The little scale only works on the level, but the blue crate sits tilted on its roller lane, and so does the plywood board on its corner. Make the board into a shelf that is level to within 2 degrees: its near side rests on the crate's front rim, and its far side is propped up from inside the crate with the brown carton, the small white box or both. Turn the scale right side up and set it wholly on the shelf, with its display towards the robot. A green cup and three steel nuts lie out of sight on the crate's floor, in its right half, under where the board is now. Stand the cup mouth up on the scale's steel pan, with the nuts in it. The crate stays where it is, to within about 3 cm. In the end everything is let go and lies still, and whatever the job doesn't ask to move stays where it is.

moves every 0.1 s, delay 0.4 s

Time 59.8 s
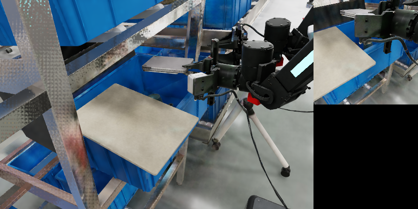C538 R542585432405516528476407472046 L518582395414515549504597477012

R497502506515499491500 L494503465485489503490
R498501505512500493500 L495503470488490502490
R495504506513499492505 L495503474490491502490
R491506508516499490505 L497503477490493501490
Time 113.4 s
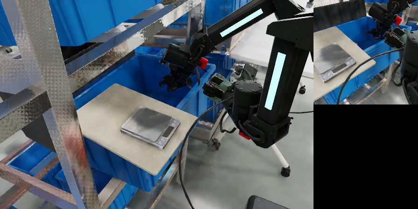C538 R516634452466586538418492443026 L551603413488512599413451495069

R515464487494495507500
R523465482491495504500
R529464479488495503500
R534465475486496501500
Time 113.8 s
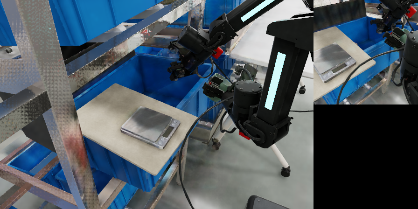C538 R519619449450580532425479437026 L551603413488512599413451495069

R537469472484497500500
R534477472484498499500
R530483473485498499500
R528485475486498499500
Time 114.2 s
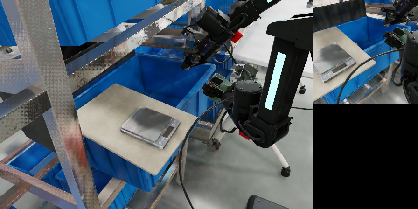C538 R530604442446581520429468437027 L551603413488512599413451495069

R519490482490498499500
R517493478489498499500
R520496472487498499500
R524494466485498499500
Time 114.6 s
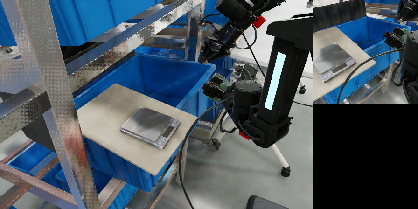C538 R543596433447585505430459442027 L551603413488512599413451495069

R515495476489498500500
R509502474489499499500
R507508472489499499500
R507508469489498500500
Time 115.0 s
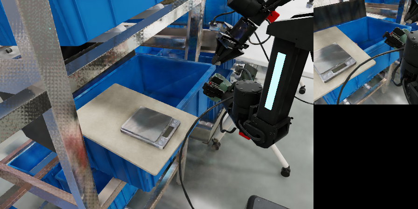C538 R551594424448585493429453448027 L551603413488512599413451495069

R503503479492498501500
R496504488495499502500
R492508492497499502500
R491510492
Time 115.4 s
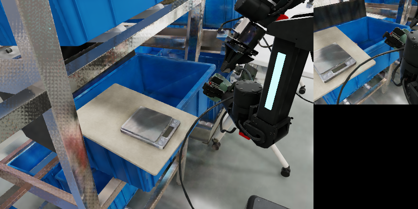C538 R555597415451585482428449453027 L551603413488512599413451495069

R494507494
R494505495
R494505495
R494506495
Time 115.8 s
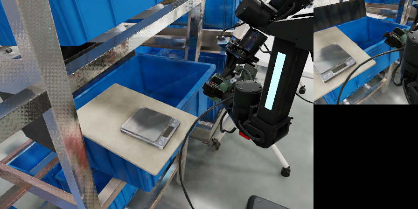C538 R554600413451585480428447455027 L551603413488512599413451495069

R494506495
R494506496
R494504496
R496502497499499501514
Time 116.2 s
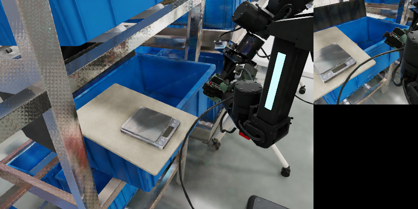C538 R552602412450584479428447455027 L551603413488512599413451495069

R497500498499499501508
R498499499
hold
hold
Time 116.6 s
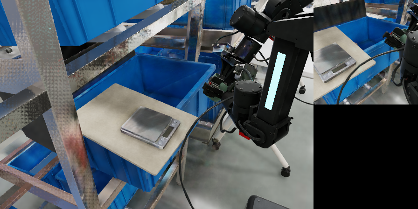C538 R551604411450584479428446455030 L551603413488512599413451495069

hold
hold
hold
hold
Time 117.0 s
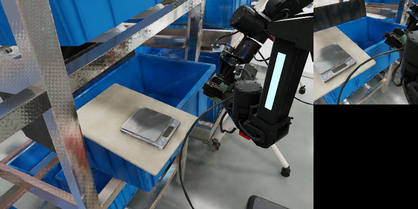C538 R551604411450584478429446455034 L551603413488512599413451495069

hold
hold
R506490502
R512480504
R520475513503497502500
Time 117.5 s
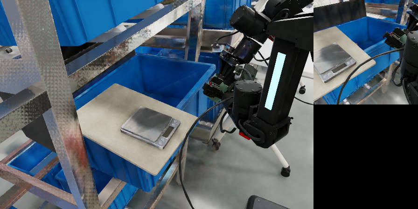C538 R551604410450584478429446455034 L551603413488512599413451495069

R523476518506494505500
R519484515506494504500
R518487517508492506508 L494497495500497498500
R520488522510490508508 L488492491502494496500
R516489520509491507505 L489493492502494496500
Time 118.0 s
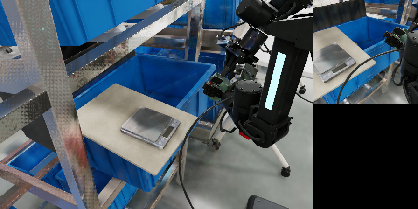C538 R557595416447583480433445451034 L551603413488511599413451495069

R516488519509490508506 L486489490503492494500
R519487521510488509506 L482484486505490493500
R515489517508491508500 L483486488504491494500
R511491512507492507500 L481485486504490493500
